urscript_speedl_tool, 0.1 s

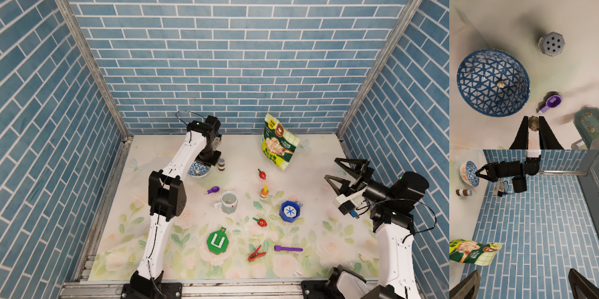R 341 583 396, -79 2 62, -3 -100 -2, 91. L -60 799 568, 4 99 13, 92 1 -40, 13. Camera 916, 1 77 63, 100 -1 0

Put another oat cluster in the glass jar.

speedl(in_tool([0.000, 0.000, 0.000, 0.00, 0.00, 0.00]), a=5) # right
rq_move(0) # right
speedl(in_tool([-0.113, 0.228, -0.031, -0.06, 0.02, 0.05]), a=5) # left
rq_move(227) # left
